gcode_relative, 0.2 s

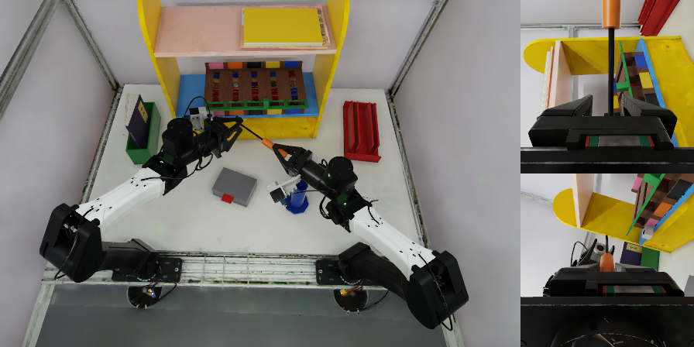R 260 -75 284, 62 79 3, 22 -14 -96, 18. L 329 34 294, 64 -76 -12, -7 10 -99, 35. Camera -198 -24 969, 49 -1 -87, 1 -100 1

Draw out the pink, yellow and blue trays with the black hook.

T1 G91 G1 X0.0 Y0.0 Z0.0 A0.0 B0.0 C0.0 S0.0
T2 G91 G1 X-16.1 Y24.3 Z2.4 A0.0 B0.1 C1.1 S36.2
